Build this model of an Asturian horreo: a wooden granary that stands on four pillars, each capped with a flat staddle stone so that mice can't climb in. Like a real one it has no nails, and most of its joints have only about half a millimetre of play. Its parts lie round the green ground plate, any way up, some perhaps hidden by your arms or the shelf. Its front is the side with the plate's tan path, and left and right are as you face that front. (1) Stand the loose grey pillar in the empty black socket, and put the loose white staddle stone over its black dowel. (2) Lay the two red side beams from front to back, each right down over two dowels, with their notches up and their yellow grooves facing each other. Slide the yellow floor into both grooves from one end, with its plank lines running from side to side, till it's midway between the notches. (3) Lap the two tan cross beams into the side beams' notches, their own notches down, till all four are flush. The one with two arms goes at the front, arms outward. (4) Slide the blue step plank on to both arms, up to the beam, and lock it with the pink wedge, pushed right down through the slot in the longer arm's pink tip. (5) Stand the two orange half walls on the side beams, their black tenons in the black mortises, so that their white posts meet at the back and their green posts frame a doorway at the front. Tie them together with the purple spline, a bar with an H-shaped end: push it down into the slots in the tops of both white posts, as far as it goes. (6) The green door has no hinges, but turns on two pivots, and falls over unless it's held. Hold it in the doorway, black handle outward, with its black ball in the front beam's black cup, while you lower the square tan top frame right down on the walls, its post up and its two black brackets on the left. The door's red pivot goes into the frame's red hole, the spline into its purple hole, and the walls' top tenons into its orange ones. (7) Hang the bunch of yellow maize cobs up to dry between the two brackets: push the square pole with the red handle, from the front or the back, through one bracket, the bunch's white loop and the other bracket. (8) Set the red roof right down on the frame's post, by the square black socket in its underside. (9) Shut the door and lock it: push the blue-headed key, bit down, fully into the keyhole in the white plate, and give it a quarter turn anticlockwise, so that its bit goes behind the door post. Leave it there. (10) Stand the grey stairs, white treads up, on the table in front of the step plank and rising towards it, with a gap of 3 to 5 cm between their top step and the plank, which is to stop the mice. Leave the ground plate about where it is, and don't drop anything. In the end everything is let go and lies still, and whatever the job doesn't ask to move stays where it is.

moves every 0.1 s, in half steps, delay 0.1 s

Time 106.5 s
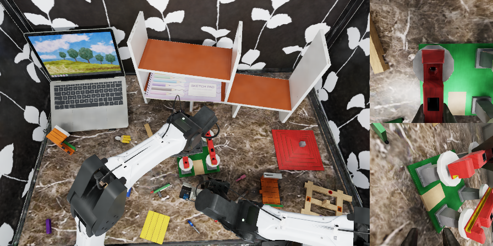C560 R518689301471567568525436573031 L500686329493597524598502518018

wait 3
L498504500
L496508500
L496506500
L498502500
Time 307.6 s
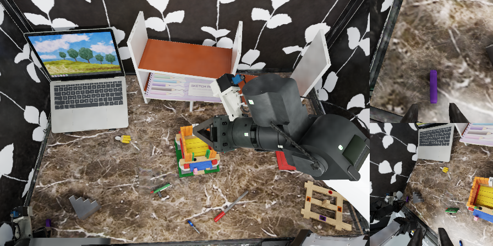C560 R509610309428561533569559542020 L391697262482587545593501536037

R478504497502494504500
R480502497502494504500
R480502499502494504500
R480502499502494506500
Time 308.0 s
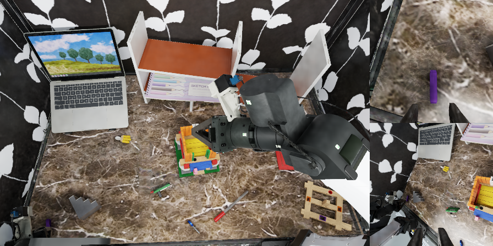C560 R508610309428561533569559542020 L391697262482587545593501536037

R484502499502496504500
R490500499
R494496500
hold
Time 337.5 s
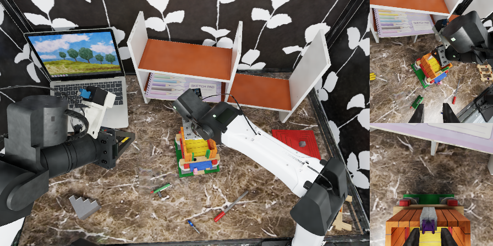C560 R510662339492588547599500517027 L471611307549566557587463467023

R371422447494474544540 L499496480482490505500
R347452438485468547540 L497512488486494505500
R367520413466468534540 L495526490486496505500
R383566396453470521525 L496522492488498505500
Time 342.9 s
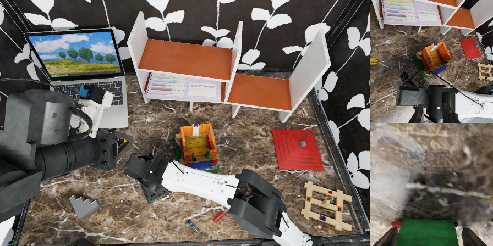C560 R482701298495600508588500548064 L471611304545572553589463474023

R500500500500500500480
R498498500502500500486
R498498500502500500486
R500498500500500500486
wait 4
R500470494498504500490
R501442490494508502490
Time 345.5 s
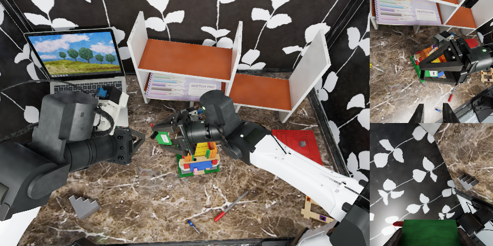C560 R484639319407536504530583453058 L477620310546572552589463473023

R505432488509496521490 L515524525
R505434488511496519490 L509510519
R507438488511496517490 L505500514
R507440488511496517490 L503500512
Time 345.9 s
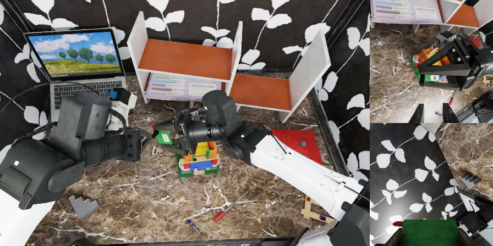C560 R484637319406533503528584453058 L479623312546572552589463474023

R507446490511498515490 L501502510
R504464494507498510490 L501502510
R502488498 L502504508
R500508502 L500502506
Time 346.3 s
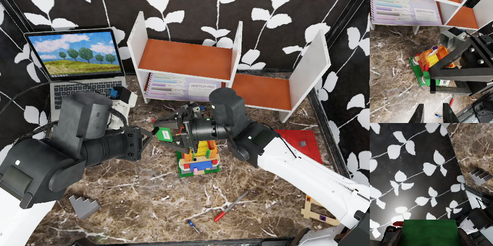C560 R485629317403526503522588458058 L479623313546572553589463474023

R500514502
R498512502
R498508502
R498508502
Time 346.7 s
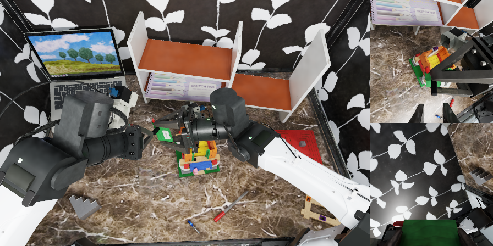C560 R485629317403526503522588458058 L479623313546572553589463474023

R498508502
R498508502
R498508502
R498508502
R498506502
R498506502 L508508506500502500500
R498506502 L513514513
R500506502 L517520517502504502500
L517520517
L517516513
L514508509
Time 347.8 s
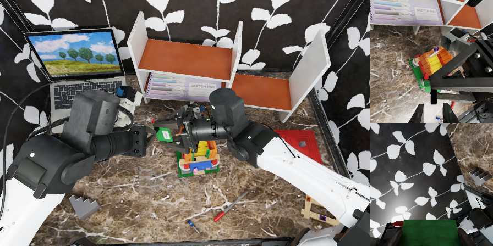C560 R485630318404526503523588457058 L481626316545572552589463473023

L512508509
L510510509
L511516511
L512514509
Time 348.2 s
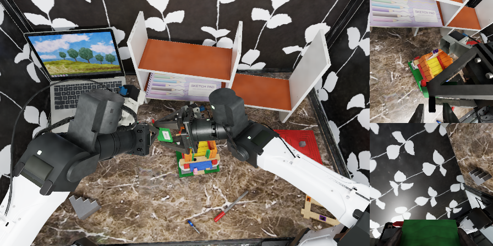C560 R485630318404527503523587457058 L483627317546572553589463473023

L510510505
L506504502
L504504498
L502504498
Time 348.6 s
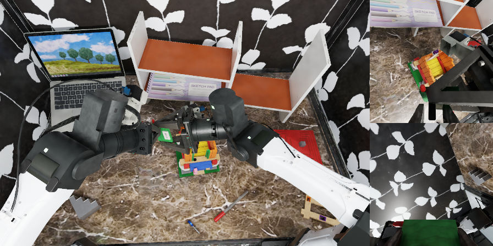C560 R485630318404527503523587457058 L483628318546572553589464473023

L502504498
hold
hold
hold
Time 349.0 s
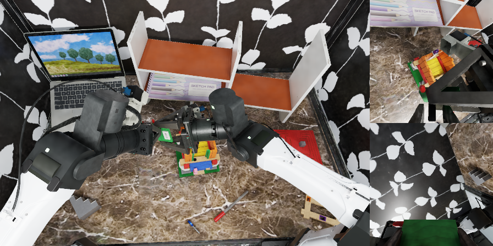C560 R485630318404527503523587457058 L484629318546572553589464472023

L500500498500500500477
L500498498500500500477
L500498498500500500488
L502498498500502498494
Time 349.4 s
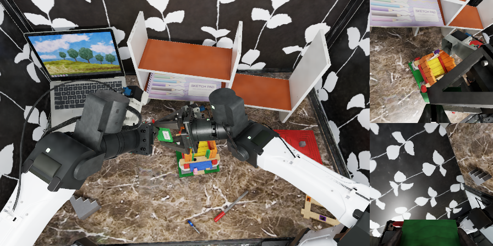C560 R485630318404527503523587457058 L483629318545572553589464473007

L502498498500502498494
L502498498500502498494
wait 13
R498498500500500500515
R498498500500500500515
R500498500500500500513
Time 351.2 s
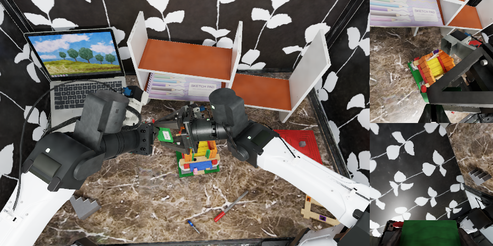C560 R485630317404527503523587457070 L484629318546571553589463472007

hold
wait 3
R510494501
R522492499
R532488498
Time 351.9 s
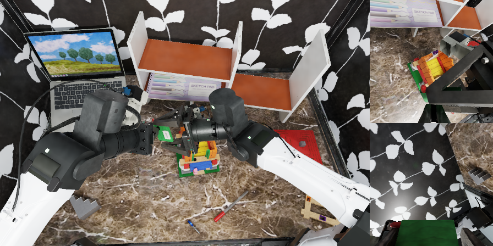C560 R485630317404527502523587457072 L484629318546571553589463472007

R540486498
R542486496 L496502502
R537492488 L490502505502494504494
R531498482 L490504505500494506494
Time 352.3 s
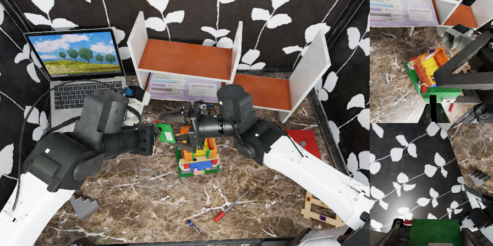C560 R490628320404527505522587457072 L485628317549571551587462470007

R529498482 L490504503500494506494
R529498482 L490502503500494504494
R529496482 L492500504
R523496481 L496500504
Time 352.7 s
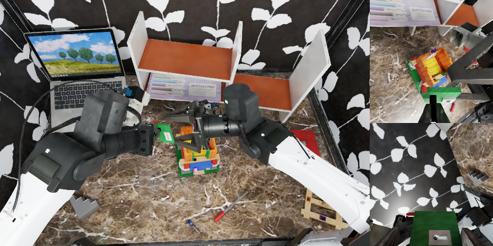C560 R493627320404527506522587457072 L484629317546572552589463471007

R517500481 L498498504
R511504479498494498500 L500496504
R511506481498494498500 L502496502
R511506481 L502496502
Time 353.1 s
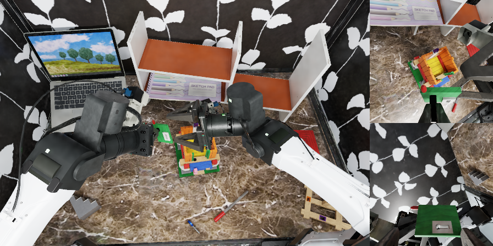C560 R494627320404527506522588457072 L483629317545572552589464472007

R509504482 L502496502
R509502484 L502496502
R505502490 L502496502
R502502496 L502496502
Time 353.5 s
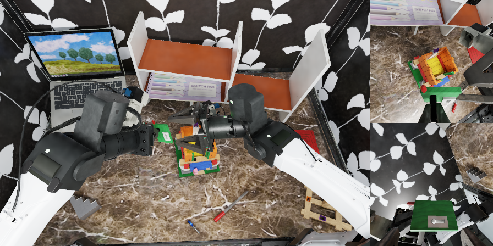C560 R495627317404527504523587457072 L483629317545572552589464472007

L502496502
L502496502
L502496502
hold
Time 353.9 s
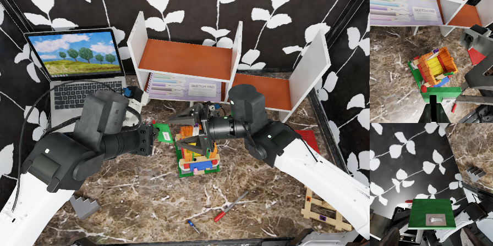C560 R495627317404527503523587457072 L483629318546572553589464472007

hold
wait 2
R516520501519496485500
R532536498538492468500
R558554505557484449500
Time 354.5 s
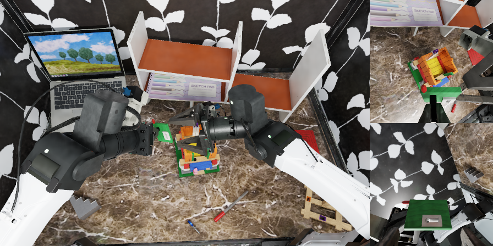C560 R497631317405532503529588462072 L483629318546572553589464472007

R573552512569478438500
R589564517568468428500
R599592513558460419500
R612622506541448410500 L505512512508490504494
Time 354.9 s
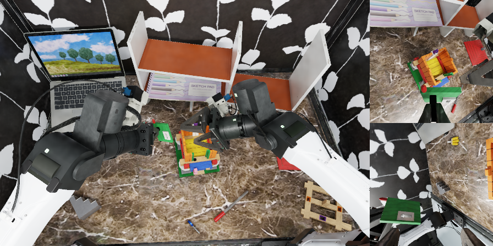C560 R508635319417556508555583497072 L484629318546572553589464472007

R622642499525440405500 L511522525518478507494
R625632489509436412500 L537548514523468513494
R623612479498434422500 L554568501525462517494
R601582477491444439500 L569562486531458516494
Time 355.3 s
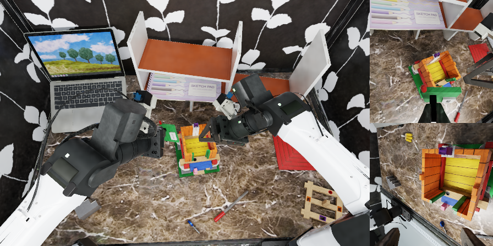C560 R524653322446584497581554523072 L492636317538571560593472475007

R583560478489454453500 L567550486537452512494
R557542487488468469500 L559558491541446512494
R538530496487480479500 L548568497543442514494
R522520499491488485500 L544582498547446519494
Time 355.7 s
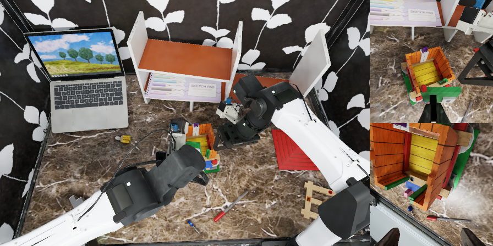C560 R533660321461591487584541536072 L507647311523562575597483485007

R514514497493494490500 L544586496549452521494
R508510494492496492500 L528584508535470518494
R506508494492498492500 L511578523523484515493
R506508494492500494500 L478558533511490513493
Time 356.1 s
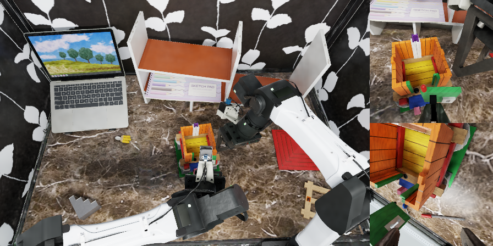C560 R534661321463592485583540538072 L517663309508552585600494495007

R504508496492500494500 L464550534505490514493
R502508498494500494500 L463536524503492514493
R502506498494500496500 L469528512503496516493
R500504496 L476520503501498514493
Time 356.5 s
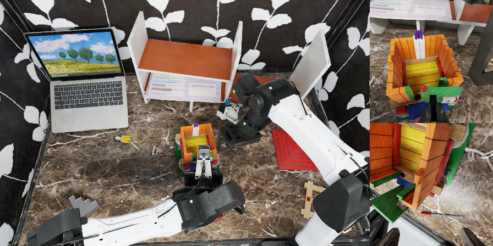C560 R535662321466592483584538537072 L515667313505550586600494498007

R500500498 L476516503501498514493
L476518501501496514493
L474518501501496516493
L476516501501496514493
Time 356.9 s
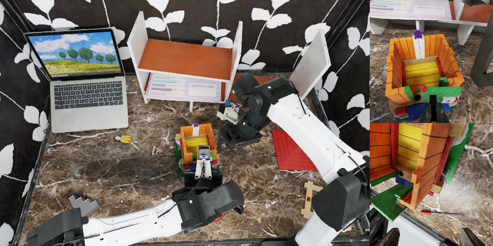C560 R535661321466592482585538537072 L515667313505550586600495497007

L480512501499498512493
L486508501500498508493
L492504500
L496502498
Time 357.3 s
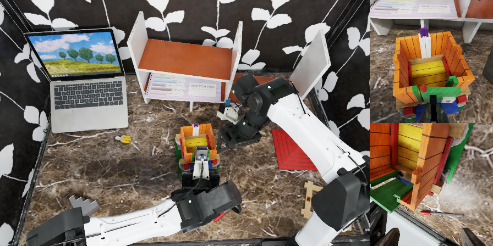C560 R535662321466592482585538537072 L513668314502550587600499499007

hold
hold
hold
hold
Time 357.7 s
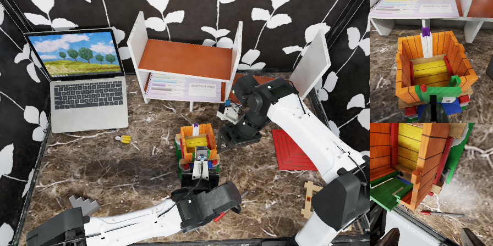C560 R535662321466592482585538537072 L512669314501550587600501499007

hold
L504500498
L506500496
L504502500
L502502506
L499502512
L499502514
L501502514
